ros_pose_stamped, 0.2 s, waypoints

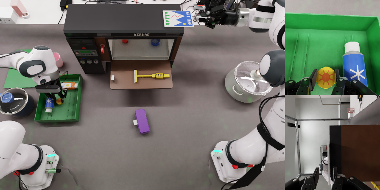R 650 -349 401, -1 100 0, 0 0 -100, 32. L 335 483 35, -48 4 -88, -3 100 6, 39. Camera -57 0 1049, 39 -4 -92, -3 -100 3
right_pose: {position: {x: 0.6498, y: -0.3494, z: 0.4012}, orientation: {x: -0.708, y: -0.003, z: 0.004, w: 0.706}}
right_gripper: {position: 0.0324}
left_pose: {position: {x: 0.3354, y: 0.4826, z: 0.0352}, orientation: {x: 0.021, y: -0.968, z: -0.028, w: 0.248}}
left_gripper: {position: 0.0393}

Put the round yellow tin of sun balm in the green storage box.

right_pose: {position: {x: 0.6490, y: -0.3487, z: 0.4012}, orientation: {x: -0.706, y: -0.004, z: 0.006, w: 0.708}}
right_gripper: {position: 0.0321}
left_pose: {position: {x: 0.3191, y: 0.4575, z: 0.0260}, orientation: {x: 0.007, y: -0.966, z: 0.004, w: 0.260}}
left_gripper: {position: 0.0216}
